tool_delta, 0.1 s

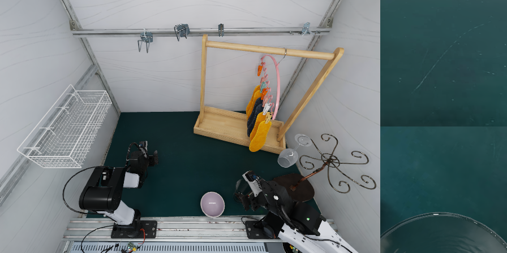R 238 737 266, -43 65 62, 82 0 57, 91. L -254 811 506, 2 45 89, 100 -3 -1, 91. Camera 866, -1 75 66, 100 1 0

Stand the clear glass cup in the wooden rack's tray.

R497501507500506501500 L500500500
